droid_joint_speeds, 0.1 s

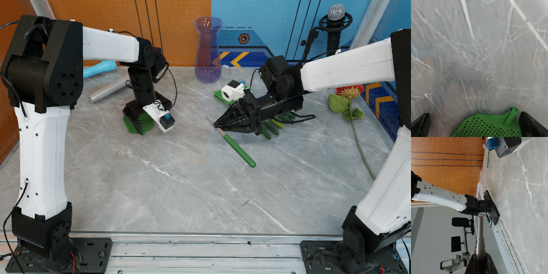R joints 22 100 60 -31 -76 17, 242 -31 155, -29 93 -22, 11 -20 -97, 9. L joints -19 124 94 -62 1 117, 383 175 21, -3 -1 -100, -70 72 1, 85. Camera -157 -1 541, 68 1 -73, 1 -100 0

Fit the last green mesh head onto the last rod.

[0.00, 0.00, 0.00, 0.00, 0.00, 0.00, 1.00, 0.00, 0.00, 0.00, 0.00, 0.00, 0.00, 0.09]
